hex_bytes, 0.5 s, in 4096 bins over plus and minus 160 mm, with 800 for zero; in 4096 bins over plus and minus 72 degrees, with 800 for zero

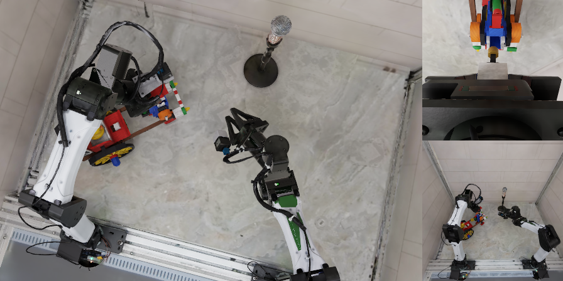R 58 922 191, -57 29 77, -37 74 -56, 29. L -151 883 239, 45 87 21, -45 2 89, 43. Camera 1139, 0 99 13, 100 0 0

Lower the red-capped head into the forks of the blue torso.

800800800800800800AD785880F89D8048037F3A6F
